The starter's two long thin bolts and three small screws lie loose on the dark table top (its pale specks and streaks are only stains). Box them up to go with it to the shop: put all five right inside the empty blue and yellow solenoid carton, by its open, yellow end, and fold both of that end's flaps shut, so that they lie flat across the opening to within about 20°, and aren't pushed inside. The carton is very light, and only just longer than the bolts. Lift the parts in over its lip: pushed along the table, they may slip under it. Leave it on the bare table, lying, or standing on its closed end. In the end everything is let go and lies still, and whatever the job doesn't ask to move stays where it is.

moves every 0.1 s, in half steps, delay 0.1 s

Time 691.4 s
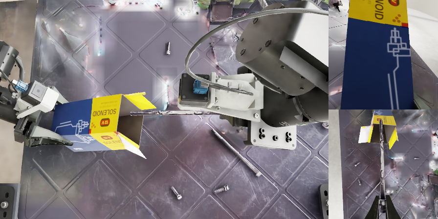C575 R523617281464593509504492600011 L460664285591526467473474407057

R499548510502504456490
R477540512503504470490
R457536514505504484490
R441534515503504492490
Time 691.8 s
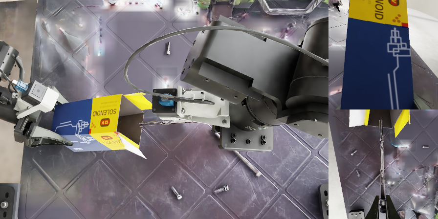C575 R519626281483598509503491600011 L460664285591526467473474407057

R431536514503504494490
R453524510
R453526508
R441524509
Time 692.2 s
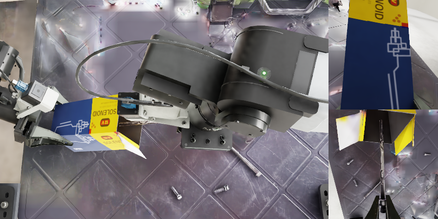C575 R510631283486599510503491600011 L460664285591526467473474407057

R447522509
R450532506
R451528508
R447526509
